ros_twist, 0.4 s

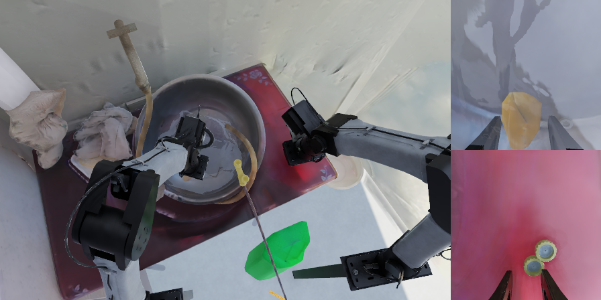R 331 -160 18, 25 2 -97, 9 -100 0, 31. L 367 144 -37, 23 -4 -97, -43 -90 -7, 52. Camera 36 98 771, 42 -7 -91, -17 -98 0

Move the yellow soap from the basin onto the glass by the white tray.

right_twist: {linear: {x: 0.000, y: -0.001, z: -0.002}, angular: {x: 0.00, y: 0.01, z: 0.03}}
right_gripper: {position: 0.031}
left_twist: {linear: {x: 0.000, y: 0.000, z: 0.001}, angular: {x: 0.00, y: 0.00, z: 0.00}}
left_gripper: {position: 0.052}
